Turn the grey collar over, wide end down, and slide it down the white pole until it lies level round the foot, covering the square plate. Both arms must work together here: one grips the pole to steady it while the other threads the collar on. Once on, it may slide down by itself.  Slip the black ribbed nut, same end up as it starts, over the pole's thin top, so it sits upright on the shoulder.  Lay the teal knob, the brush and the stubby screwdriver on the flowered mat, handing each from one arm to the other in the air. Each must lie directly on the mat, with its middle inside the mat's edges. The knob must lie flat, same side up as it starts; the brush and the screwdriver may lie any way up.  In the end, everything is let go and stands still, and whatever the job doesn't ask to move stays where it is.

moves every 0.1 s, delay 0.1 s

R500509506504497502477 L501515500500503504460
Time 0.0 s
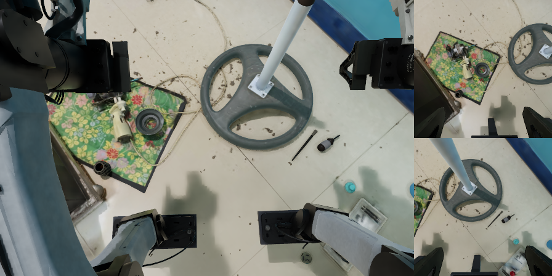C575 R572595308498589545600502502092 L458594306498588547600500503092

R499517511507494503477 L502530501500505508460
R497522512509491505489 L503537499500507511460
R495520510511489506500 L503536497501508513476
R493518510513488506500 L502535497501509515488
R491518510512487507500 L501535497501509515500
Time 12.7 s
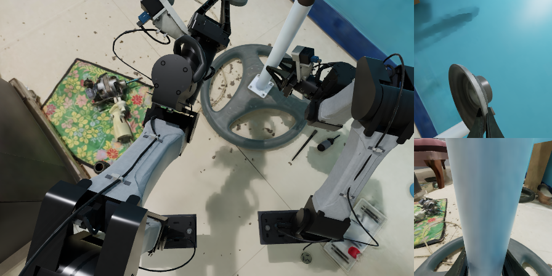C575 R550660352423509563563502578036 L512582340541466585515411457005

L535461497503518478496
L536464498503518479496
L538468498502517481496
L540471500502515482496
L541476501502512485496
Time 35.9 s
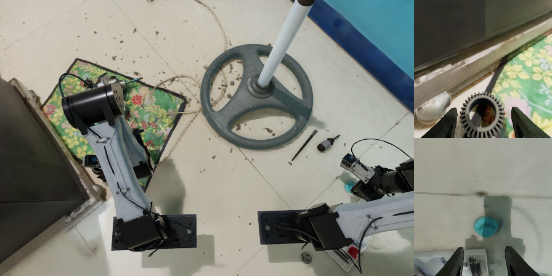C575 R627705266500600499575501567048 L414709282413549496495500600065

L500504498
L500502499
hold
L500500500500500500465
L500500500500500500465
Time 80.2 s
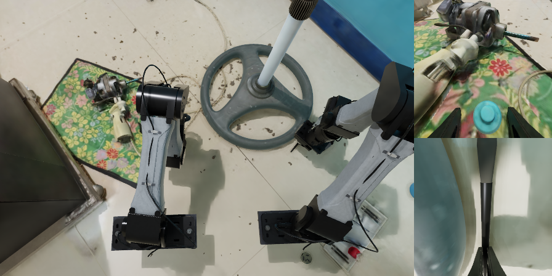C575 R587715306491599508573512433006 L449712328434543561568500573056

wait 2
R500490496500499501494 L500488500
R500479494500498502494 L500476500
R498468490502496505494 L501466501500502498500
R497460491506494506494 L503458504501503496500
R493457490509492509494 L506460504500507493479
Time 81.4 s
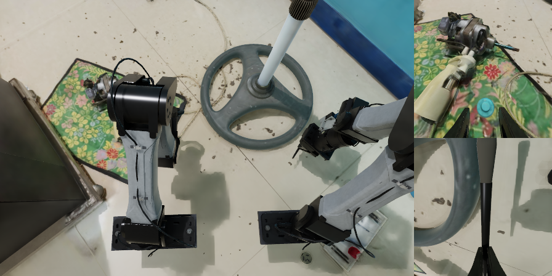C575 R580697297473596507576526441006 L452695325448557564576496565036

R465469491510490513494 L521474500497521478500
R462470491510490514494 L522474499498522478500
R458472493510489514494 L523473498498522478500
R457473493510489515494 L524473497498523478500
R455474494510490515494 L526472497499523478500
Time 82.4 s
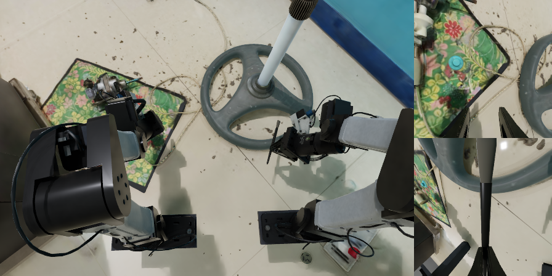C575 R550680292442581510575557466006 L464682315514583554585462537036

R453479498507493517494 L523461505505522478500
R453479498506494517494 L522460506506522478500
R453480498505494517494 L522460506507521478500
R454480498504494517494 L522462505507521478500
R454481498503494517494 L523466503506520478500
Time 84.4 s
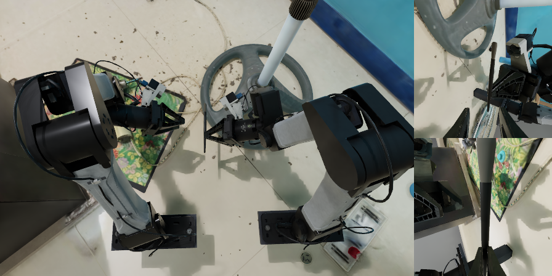C575 R502670299410543500543590497006 L487665307589546502545411507036

R490492502501496506494 L506494507505502492500
R493492502501497505494 L505493507505500494500
R496491501502498504494 L503493508505499495500
R497491500502498503494 L502492508505498496500
R497492500502498503494 L502492508504498496500
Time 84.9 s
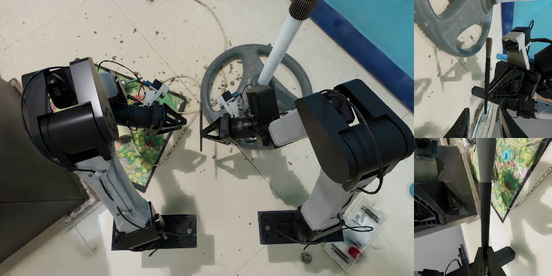C575 R500670300409541498541591497006 L488665306591542499542409505036

R498492500503498503494 L502492507504498496500
R498492500502498503494 L502493506503498497500
R498492500502498503494 L501496504
R499493501502499502494 L501497502
R499495501503499501494 L500498501
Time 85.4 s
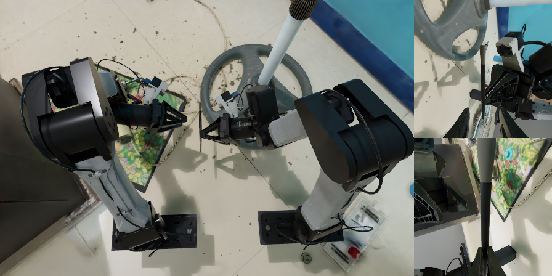C575 R499669299408539497539592498006 L489664308592539502539408503036

R499496502
R500496502
R500496502
R500496502
R500498501
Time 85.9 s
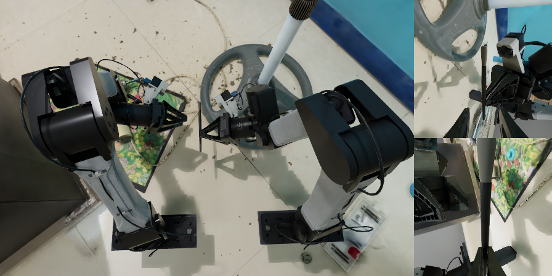C575 R499668300408539497539592500006 L489664308592539502539408503036

hold
hold
hold
L507501502
L514503504
L519504504
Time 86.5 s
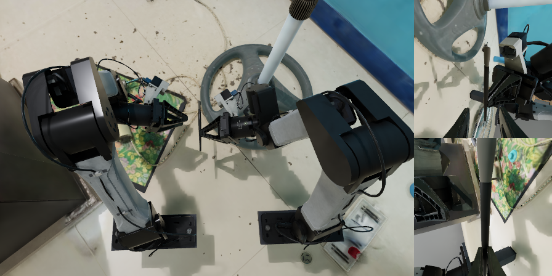C575 R499668300408539497539592501006 L490665310592540502540408500036

L520502501497499499500
L514500497495498498500
L512500496495497498500
L511501496496497498500
L512500495496498498500
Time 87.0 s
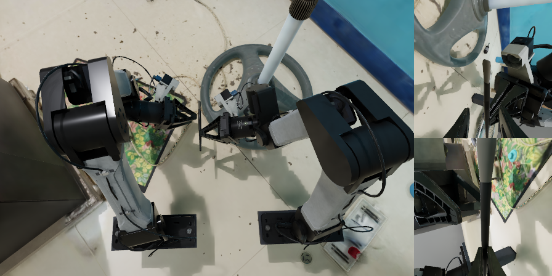C575 R499668300408539497539592500006 L496667311591541502541409499036

L509499495496498498500
L508499496497498498500
L508500496497498499500
L510500495497498499500
L511500495497498498500
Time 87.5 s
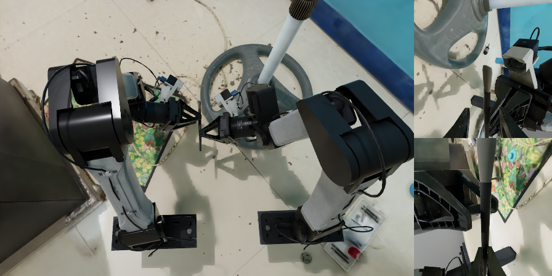C575 R499668300408539497539592500006 L499668311591541502541409500036

L508499494496498498500
L505498494496499498500
L503498495497499498500
L502498496
L502498496
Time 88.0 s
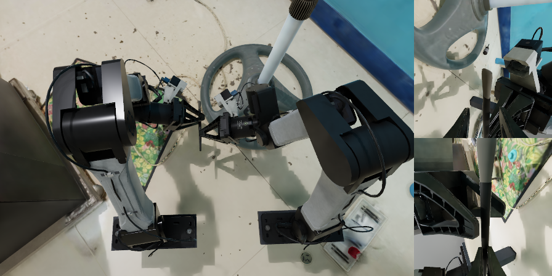C575 R499668300408539497539592500006 L500668311592540502540408501036

L502498496
L502499496
L501499497
L500499499
L500499499
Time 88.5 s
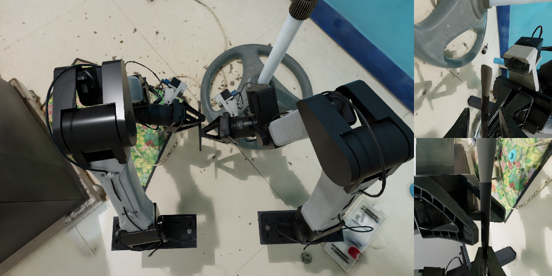C575 R499668300408539497539592500006 L501668310592539502539408503036

L500499500500500500464
L500500500500500501464
L500500500500500501488
L500499500499499500494
L500499500499499499494
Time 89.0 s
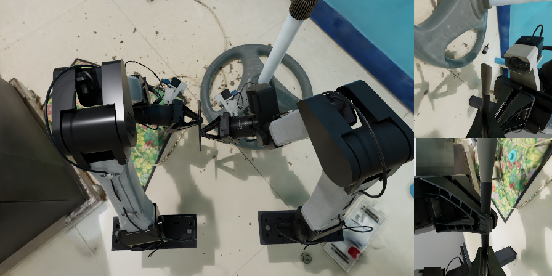C575 R499668300408539497539592500006 L501668310592540502540408502006

L500499500499499499494
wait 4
R501501500499500500524
R502500500499500500524
R510497500499500500517 L498501500500500501494
R518494501 L495503499501501503494
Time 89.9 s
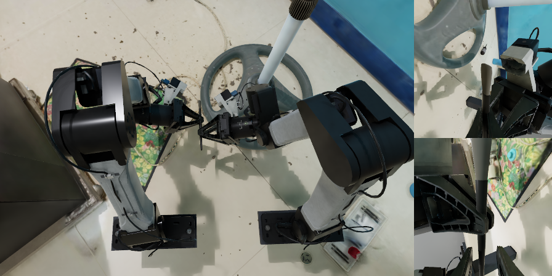C575 R500669299409540495540592497029 L501667310592538503538408504006

R528488505502502499500 L486507496500500507494
R536486508503504498500 L478510494499499511494
R540487509505505496500 L466515492499497516494
R541489511506505495500 L460519490498497519494
R532492511507503495500 L465519490497498518494
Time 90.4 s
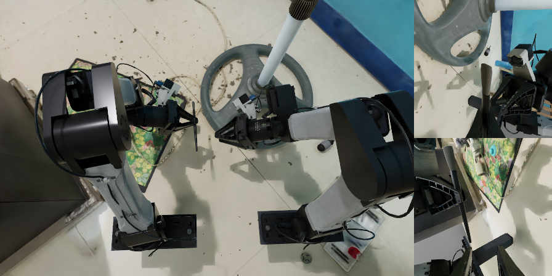C575 R513667297411546497546588485029 L496668309590544506543410508006

R533497512507504493518 L463521488496498519494
R537500511504506490518 L459523486494497521494
R537502510503507490509 L459522486494497520494
R538504511503507488500 L457523486493496521494
R541507510501508487500 L456523485493496521494
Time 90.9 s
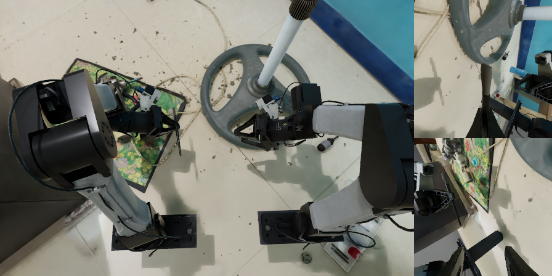C575 R528668298418557504555581478047 L481673306579561510559421518006

R539507509500508488500 L458522486493496520494
R540508509500508487500 L457522486493496521494
R542509507499508487500 L456523485492495522494
R540508507499508487500 L458521485492495520494
R541510507498509487500 L457521485491494520494
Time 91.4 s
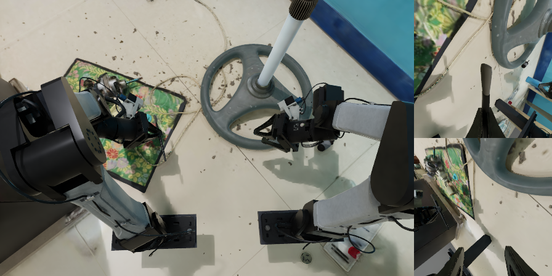C575 R544672299429570510564569466047 L467679302564576512570435530006

R543511506496509486500 L456522484491493521494
R540510505496509487500 L459521485491494519494
R541513504495509487500 L458521484490493519494
R543515501494510487500 L456522484490492520494
R540515501493509488500 L459522483490492519494
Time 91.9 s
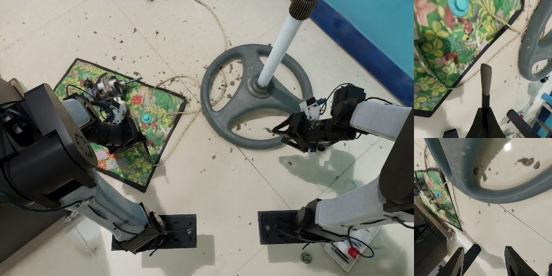C575 R559675301444581515570556456047 L454685300547587514577451542006

R541517499492510488500 L460523481488492518494
R542519499491510487500 L459525481487491518494
R540518498492510489500 L462525482488491517494
R541519498491511488500 L464530479487490517494
R543520498491513487500 L465534477485490517494
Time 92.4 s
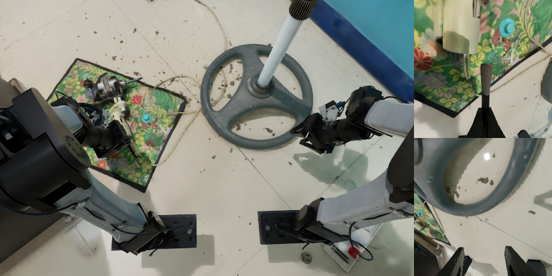C575 R574680301458590513572541444047 L441691299528595515578469554006

R540519500492512488500 L469532475485490515494
R541521499492513488500 L471533476485490514494
R543523498491513487500 L473535477486490514494
R539521497492513489500 L477533478486491513494
R539523496491513488500 L480533477487491512494
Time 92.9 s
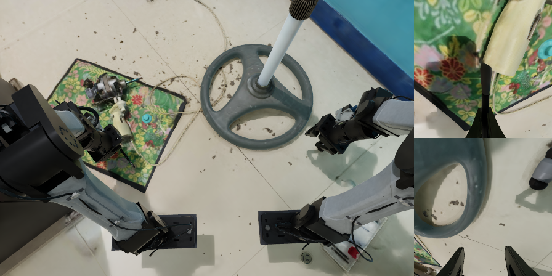C575 R589687301475596510570525433047 L433701297513599510573484566006

R538524497492513488500 L482532479488492511494
R536524497492513488500 L486531479488494510494
R526518495493511492500 L490524480488496507494
R521516495494510493500 L492519482490498506494
R519517496495509494500 L492517485492499505494
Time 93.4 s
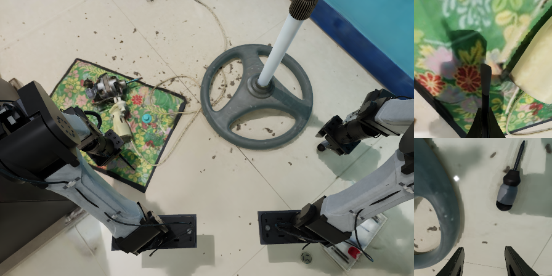C575 R598694301488599506565513425047 L429708295505600505569492572006

R518517496495509494500 L492517487493500505494
R515516495495509495500 L493517487492501504494
R514514496496508496500 L493515487492501504494
R513513497496507496500 L492514489493501505494
R513513497497507496500 L491513491494501505494
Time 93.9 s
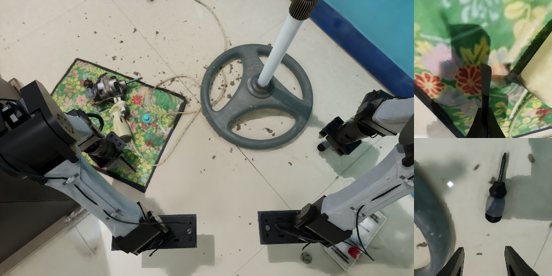C575 R602698301494600503562506422047 L430711294505600504568494573006

R512513496497507496500 L491513491494501505494
R511512495496507497500 L491513490493501505494
R509510495497506498500 L491512490494501505494
R508508496498505499500 L490511491494501505494
R506507496498505499500 L491509491494501505494
